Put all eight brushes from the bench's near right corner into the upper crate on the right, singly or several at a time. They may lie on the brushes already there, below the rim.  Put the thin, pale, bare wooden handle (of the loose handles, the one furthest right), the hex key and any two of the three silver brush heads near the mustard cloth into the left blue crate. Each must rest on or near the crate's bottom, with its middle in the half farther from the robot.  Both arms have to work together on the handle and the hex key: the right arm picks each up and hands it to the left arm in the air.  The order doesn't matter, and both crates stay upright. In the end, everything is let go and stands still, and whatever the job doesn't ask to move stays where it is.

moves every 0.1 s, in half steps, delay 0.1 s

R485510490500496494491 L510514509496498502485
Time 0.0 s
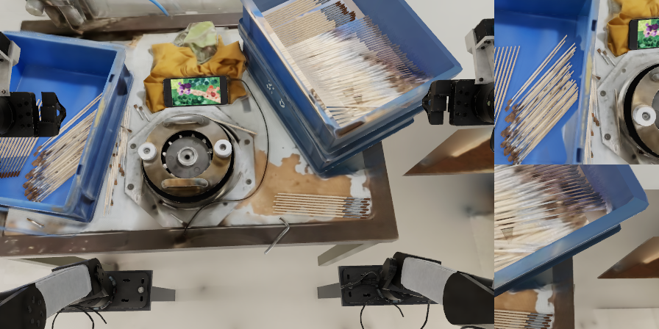C570 R586646334499587549600500503093 L410647329502588547600499498092

R472518478501490487491 L522526520492498503485
R439536454503480473494 L545556543482494505477
R422540437508474461500 L559580563476488509485
R409550425511468454490 L564600578472482513477
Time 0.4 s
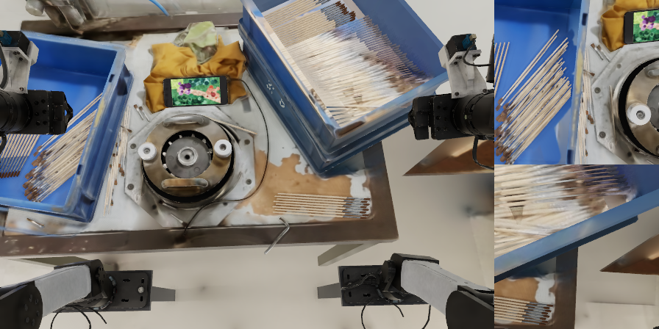C570 R572654325500589546597488523084 L420656334501593537600501496062

R415554424514468451490 L561608586474476514485
R423566430514470454495 L551610590477474514477
R428572436516472455500 L547610592478472513485
R433576440516470458490 L536608596481474513492
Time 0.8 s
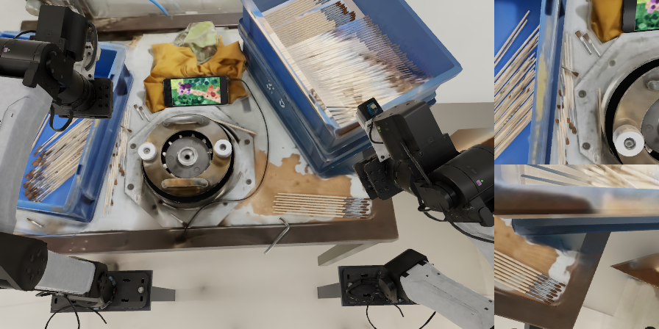C570 R554668310506587548578466552074 L430676347492598517600507502036

R433576440515468459490 L530604599485476511500
R436584446506464460494 L514594587489480509500
R433592452499460459500 L503584575491482508500
R437602471482458460500 L495558554495486506500
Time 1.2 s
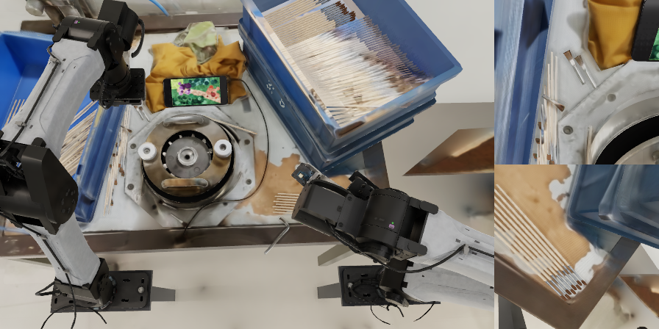C570 R541684298514586549550451572067 L434693359488599506599511509036

R437606487467454462500 L491538540499490504500
R443602516446448471500 L491518522502494504500
R450598533426442478500 L492506512502496504500
R463576545423444488500 L491502510502496504500
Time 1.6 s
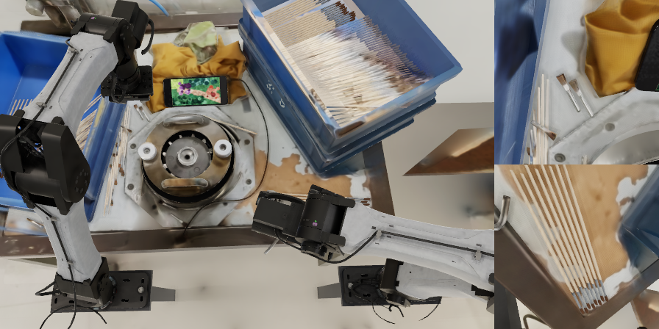C570 R536701302524593526527467591067 L435697362488599506599512511036

R462552546426444499500 L491502508
R465526533442450508500 L491502508
R476512521457460510500 L490504505
R486504501471470506500 L492504503
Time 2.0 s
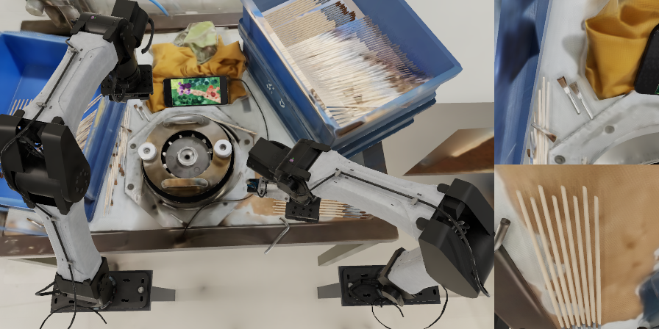C570 R532707309520598505510493599067 L434696363487599507599512511036

R493498493480480504500 L493504502
R497496492487488502500 L494502500
R499494492492494501500
R500494494493498499500
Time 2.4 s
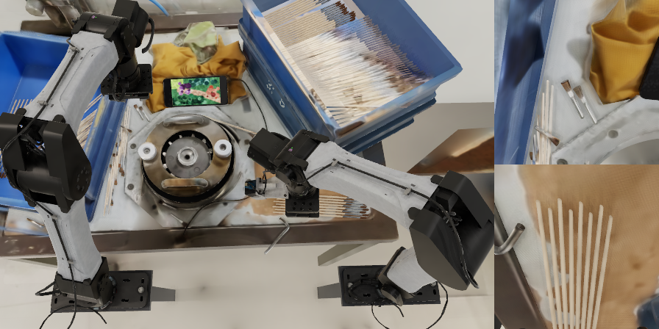C570 R531708309518598502504497600067 L433697363486599506598513512036

R501494496493498499500
R502494494
R505496494
R505498494
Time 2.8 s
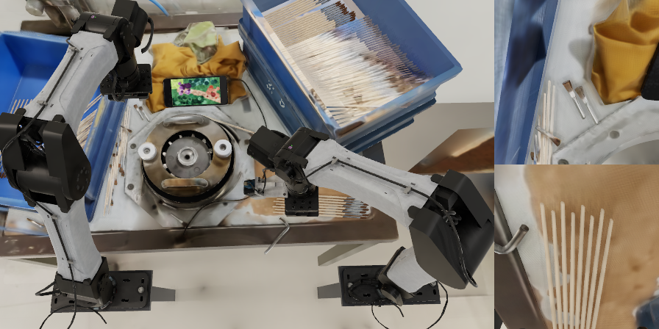C570 R531707308518598500503500600067 L433697363486599506598513512036

R504500498
R503500500
hold
hold
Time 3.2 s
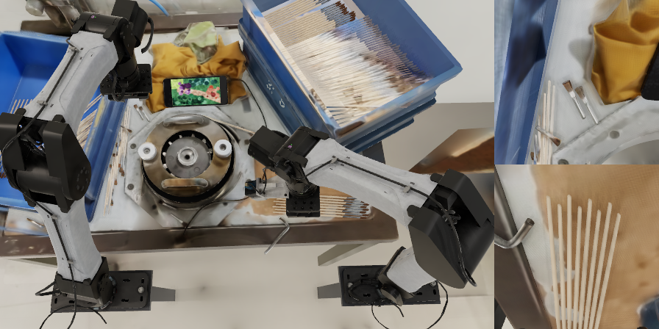C570 R531707308519598499503501600067 L433697363486599506598514513036

hold
R506506484510504504500 L513512503495500506500
R514514469517506507500 L525524508491500510500
R535524451525512517500 L542550519486500519500
R546524448530516526500 L557572521483500525500
R537522479523516528500 L546574511484498521500
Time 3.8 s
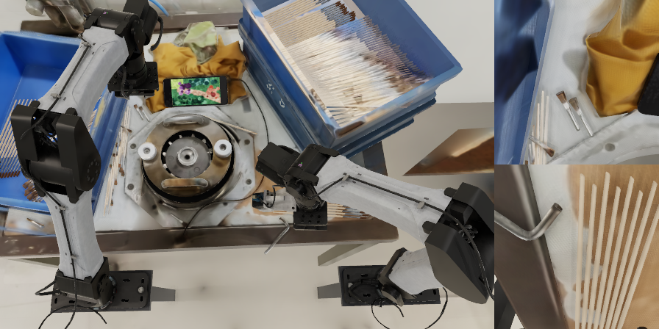C570 R538710299515599503506496600067 L438703368479598502597520512036

R519522512513512525500 L524564503490496515500
R496522544500502516500 L485536490501494499500
R485524556491494508500 L458516490515494486500
R482526548488486505500 L452506485521498479500
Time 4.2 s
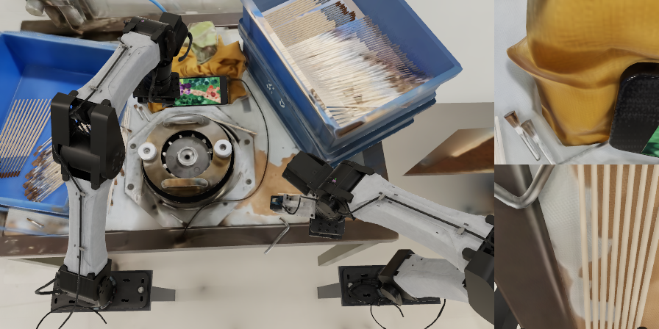C570 R543714301510599502512496599067 L440715364475597494596525511036

R473522543493484507500 L463482499532502473500
R479520527499486510500 L490476520535506475500
R484522515502490507500 L506486524531508480500
R485520511503494505500 L516502525522510484500
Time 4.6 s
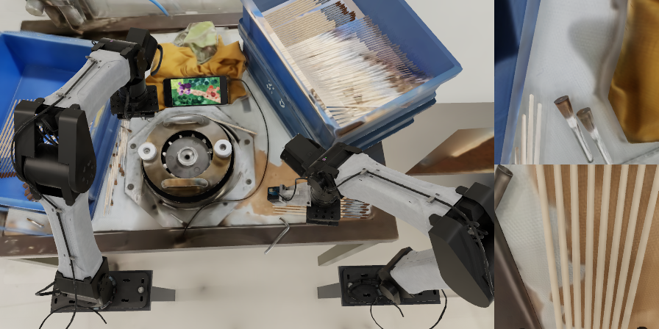C570 R541717306509600498506501600067 L432715361483599503597516516036

R489522506503498505500 L517512517515508489500
R492520503 L514506518512506492500
R494518500 L511502515511504494500
R499516499 L509502511508504494500
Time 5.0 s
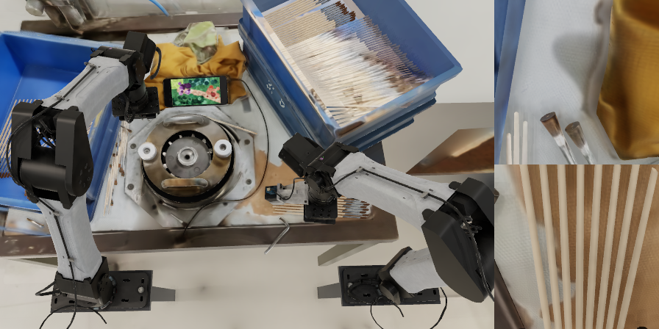C570 R539719307507600499506500600067 L433718362485599507598513515036

R500514497 L510504506507504493500
R500512497 L509504505505504494500
R501512496 L509504505505504494500
R501512496 L510504504505504494500
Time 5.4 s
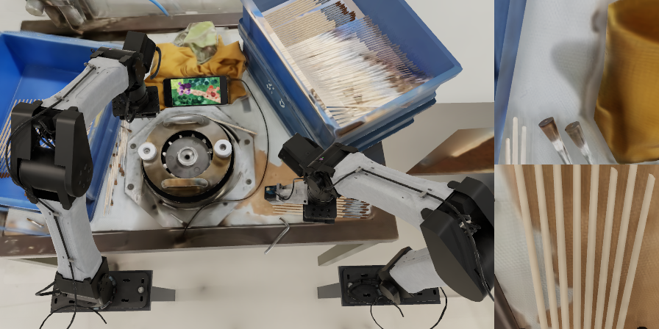C570 R539720307507600500506500600067 L433718363486599508598513515036

R501510496 L509504502502504494500
R499506499 L509504502502504494500
R499504499 L509504502502504494500
R500504497 L507504501
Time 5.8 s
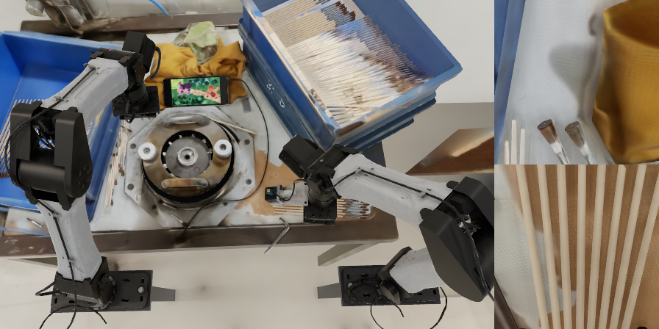C570 R539720307507600500506500600067 L433718363487599509598512514036

R500506497 L506504500
R500504497 L504504498
R500504497 L503504497
R500504497 L501502496
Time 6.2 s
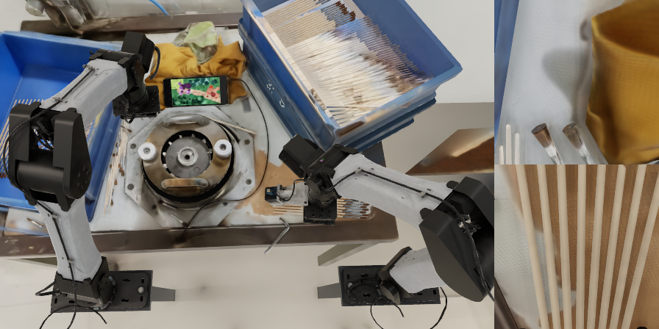C570 R539720307507600500506500600067 L433718364488599511599510513036

R500504497 L501502496
R500504497 L501502496
R500504497 L501502496
R500504497 L501502496
R500504497 L501502496
R500504497 L500502497
R500504497 L501506496
R500504497 L503508497
R500504497 L503508497
R500504497 L501508496
R500504497500498500478 L501508496499500501481
R500504497500500500478 L501508496499500501481
R501504496500500500488 L496508496497498503490
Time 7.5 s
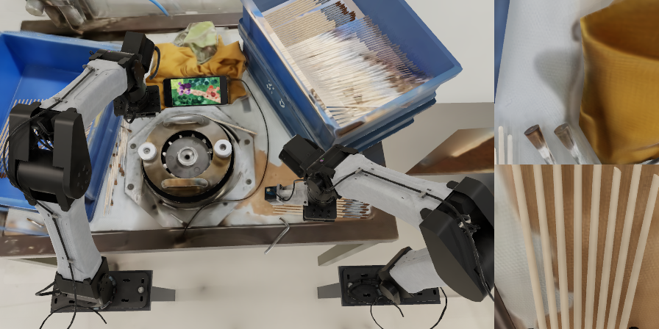C570 R539720307506600500505499600046 L435718364491599511599508513018

R503504497 L491506495498498506500
R504504496 L493506496498498506500
R504504496 L493506496498498506500
R504504496499500499490 L491506495498498506492
R504504496499500499490 L491506495498498506492
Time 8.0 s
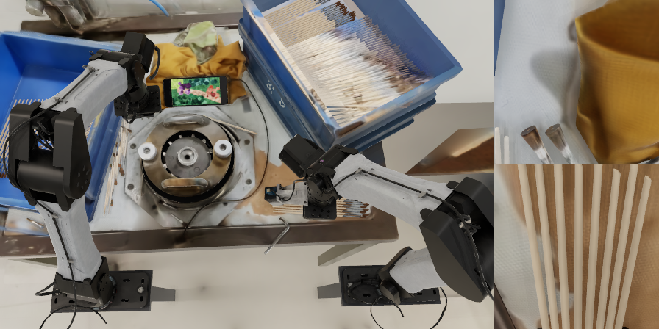C570 R539720307506600500505499600042 L435718364491599511599508513013

R504504496499500499494 L491506495498498506500
R504504496 L491506495498498506500
R504504496 L490504496498498506500
R504504496 L491504498
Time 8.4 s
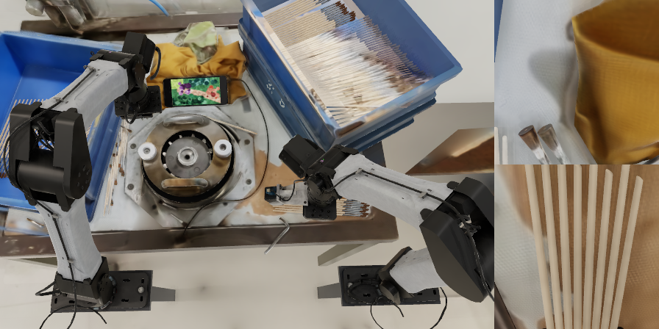C570 R539720307506600500505499600040 L435718364490599511599509513009

R504504496499500499507 L493504499
R504504496 L496504499
R504504496 L499504499
R504504496 L501504499
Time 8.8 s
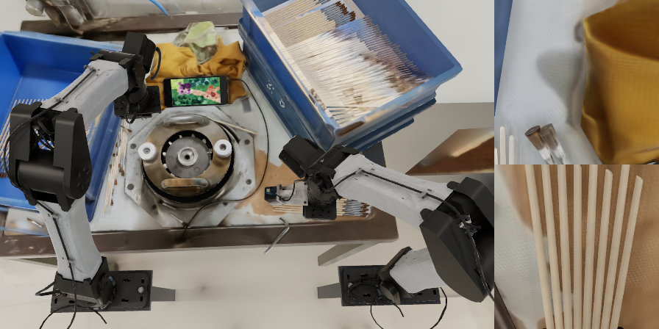C570 R539720307506600500505499600040 L434718364488599512599510514009

R504504496 L501504499
R504504496 L501504499
R504504496 L501504499
R504504496 L501504499
R504504496 L501504499
R504504496 L501504499
R504504496 L501504499
R504504496 L501504499
R504504496 L501504499
R504486496 L501494499
R504468496 L501486499
R506424487511498496500 L501486499
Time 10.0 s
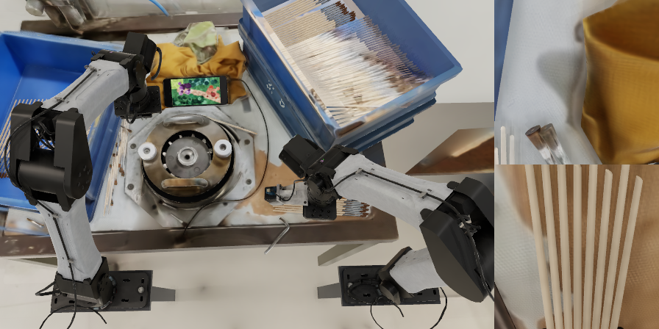C570 R539720307506600500505500600040 L434718364488599511598511514009

R510378480522494496500 L503486500
R518334476545494500500 L504488501500500497526
R532318475561496501500 L504488504501500496526
R557320478565502504500 L510488506502502494514
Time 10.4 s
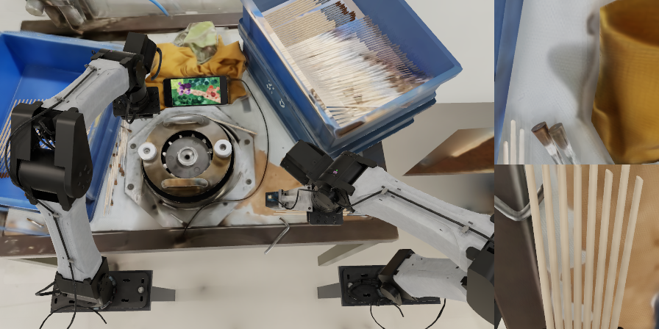C570 R538701303501599517499483599040 L433718362485598509598514514034

R573324487567506506500 L513486509505502491500
R576322511558510506500 L512486513508502491500
R572320527552512508500 L511492515507502493500
R558320549540512503500 L509496511507502493500
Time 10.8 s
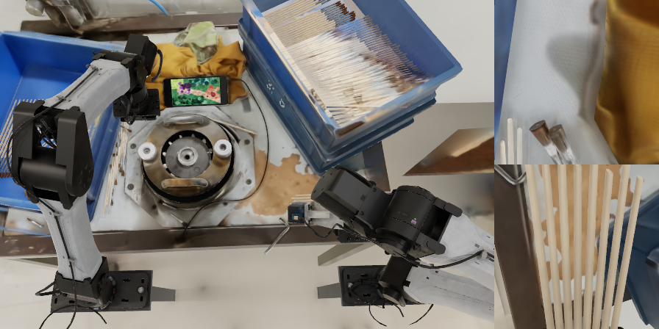C570 R545675301492589544500456590040 L433719362485599507598514513034

R552326562531508498500 L509500511507500493500
R541340584524506494500 L509502511507500493500
R530356599518502492500 L509506511507500493500
R517382617517502493500 L509504511507502493500
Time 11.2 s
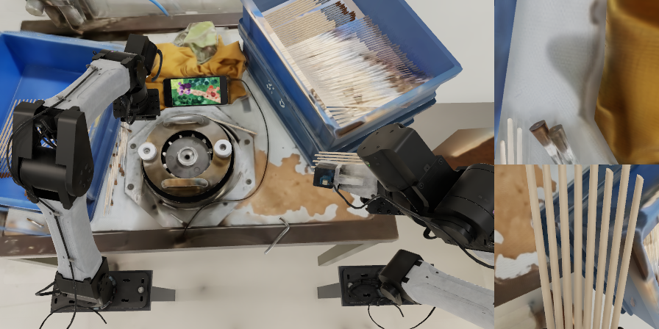C570 R552647317496583556509444583040 L433719362485599507598514513034

R505396627517500496500 L509504511507502493500
R496420641520506502500 L509504511507502493500
R489424651527512508500 L509504511507500493500
R480444659531518514500 L509504511507500493500
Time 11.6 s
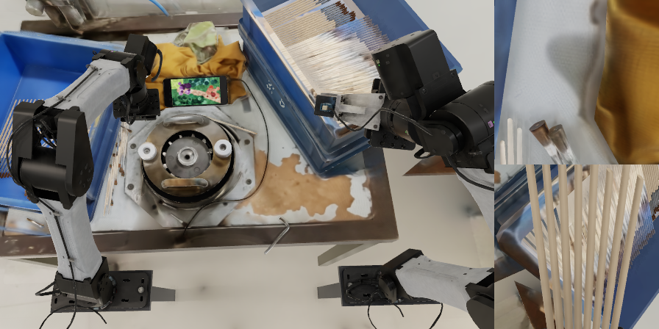C570 R552641336502582557511443581040 L433719362485599507598514513034

R471456666532524515500 L509504511507502493500
R468484664524528516500 L509504511507502493500
R469502659515530513500 L509504511507502493500
R491530631498526506500 L509504511507500493500
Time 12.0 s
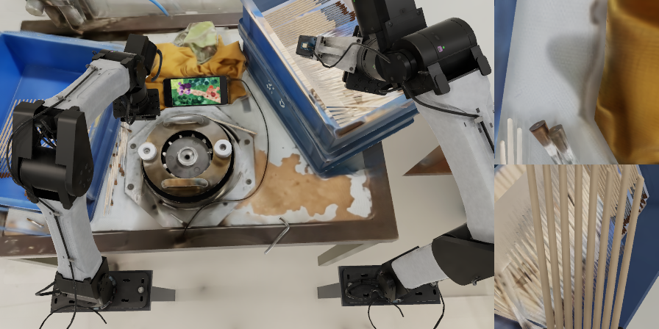C570 R545646364505582558522443579040 L433719362485599507598514514034

R512552601480522498500 L509504511507500493500
R535560555468514493500 L509504511507502493500
R544562517461508492500 L509504511507502493500
R542552486463502494500 L509504511507502493500
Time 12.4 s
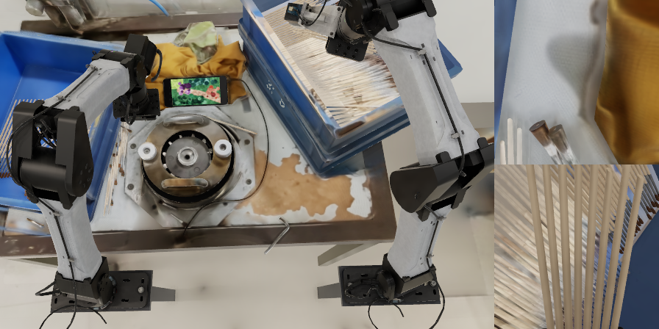C570 R548659377512589544526454585040 L433719362485599507598514514034

R533538478467498495500 L509504511507502493500
R523526477477496496500 L509504511507502493500
R516520485486496498500 L509504511507502493500
R511516488491498498500 L509504511507502493500
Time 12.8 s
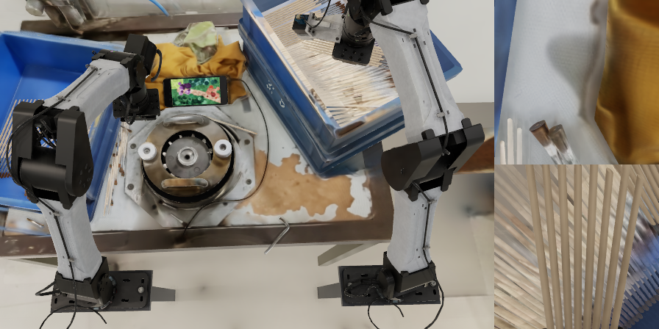C570 R552667374513595530524468591040 L433719362485599507598514514034

R509514492 L509504511507502495500
R507502498 L509504511507502495500
R506494502506502500500 L509504511508502494500
R505478507511502502500 L509504511508502494500
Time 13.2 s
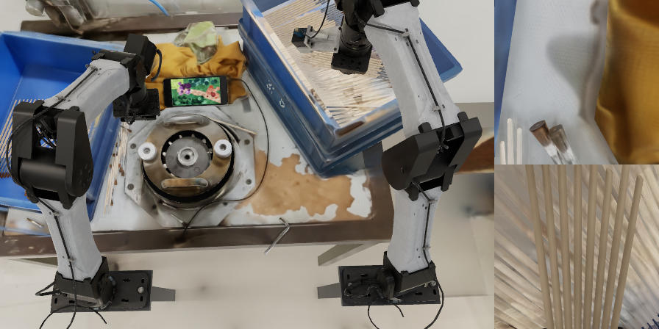C570 R552674373515596523523474594040 L433719362485599507598514514034

R506478505510502501500 L509504511505502494500
R506478505510502501500 L509504511505502494500
R505478507510502501500 L509504511505502494500
R505478507510502501500 L509504511505502494500
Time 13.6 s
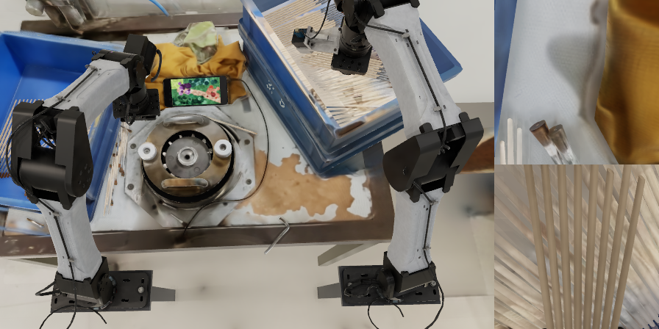C570 R552674372514596524523474594040 L433719362485599507598514514034

R505478507510502501500 L509504511505502494500
R506478505510502501500 L509504511505502494500
R505478507509502502500 L509504511505502494500
R505478507507502501500 L509504511507500495500
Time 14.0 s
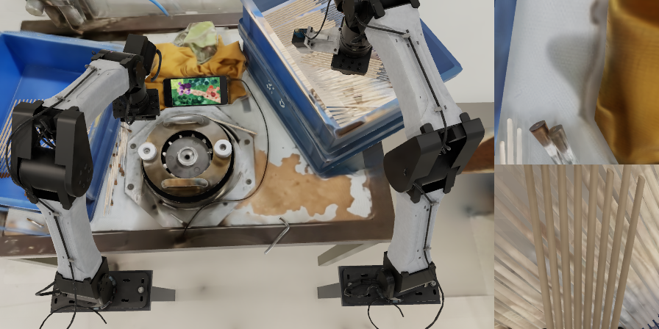C570 R552673373514596525524473593040 L433719362486599507598513514034

R504478504507502501500 L509504511507500495500
R501478501506500500500 L508504509507500495500
R503482500 L508504509505502497500
R501482499 L508504509504502496500
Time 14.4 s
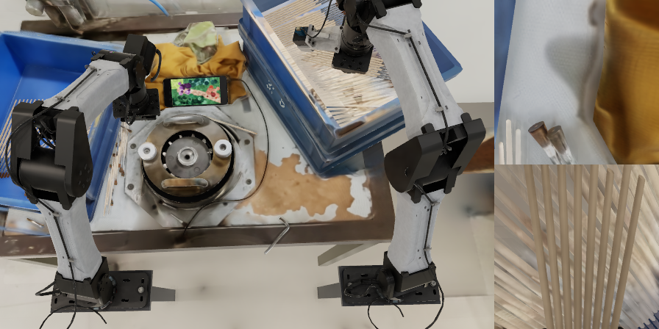C570 R553672374514596526524471593040 L433719362486599508598513514034

R501486499 L508504509504502496500
R500490497 L508504509504500496500
R501496496 L508504509504500496500
R501502493 L508504509504500496500
